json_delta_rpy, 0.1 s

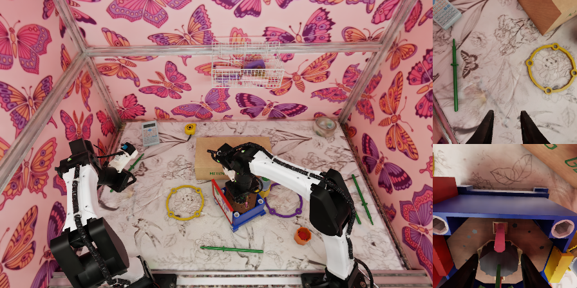R 273 -16 94, 1 1 -100, 49 -87 0, 51. L 301 370 180, 44 -31 -84, -54 -84 2, 31. Camera -128 62 880, 64 1 -77, 0 -100 -1

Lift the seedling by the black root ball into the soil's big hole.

{"right": {"position": {"x": -2.5, "y": -2.6, "z": 6.6}, "rotation": {"roll": -0.4, "pitch": 0.3, "yaw": 0.0}, "grip": 0.56}, "left": {"position": {"x": 19.4, "y": 7.0, "z": -14.5}, "rotation": {"roll": 1.1, "pitch": 2.9, "yaw": 0.6}, "grip": 0.32}}
